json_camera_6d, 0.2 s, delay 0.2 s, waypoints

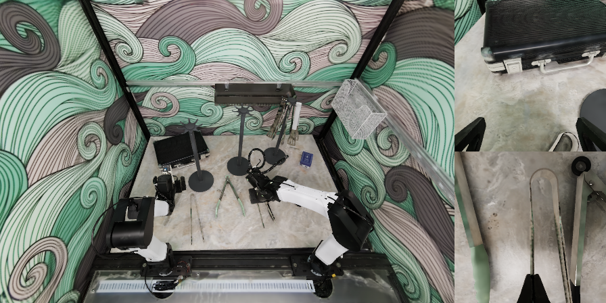R 140 218 887, -10 34 94, 99 -10 14, 3. L -285 146 955, -16 -32 93, 98 -13 12, 94. Camera 887, 0 -65 -76
{"right": {"position": [0.140, 0.218, 0.887], "rotation": [-0.138, -0.936, 0.325, 0.985, -0.096, 0.141], "gripper": 0.003}, "left": {"position": [-0.285, 0.146, 0.955], "rotation": [-0.085, -0.939, -0.333, 0.983, -0.133, 0.124], "gripper": 0.094}}

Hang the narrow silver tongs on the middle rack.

{"right": {"position": [0.144, 0.136, 0.843], "rotation": [-0.156, -0.988, -0.005, 0.932, -0.148, 0.332], "gripper": 0.000}, "left": {"position": [-0.285, 0.146, 0.955], "rotation": [-0.085, -0.939, -0.333, 0.983, -0.133, 0.124], "gripper": 0.094}}
